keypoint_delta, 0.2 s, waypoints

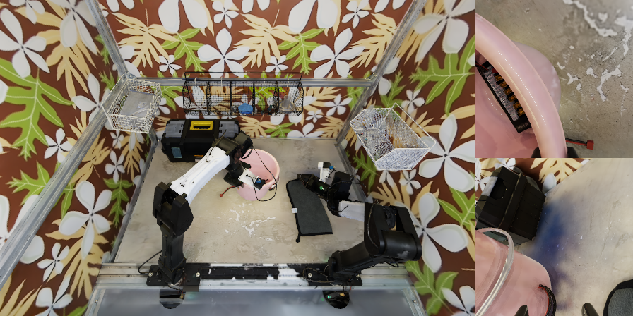R 298 760 495, -59 32 74, 63 75 18, 33. L 23 693 423, 27 96 2, -56 17 -81, 17. Camera 882, 0 78 63, 100 0 0

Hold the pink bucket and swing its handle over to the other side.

R500506514478479476453485472 L503509503521493506505498477
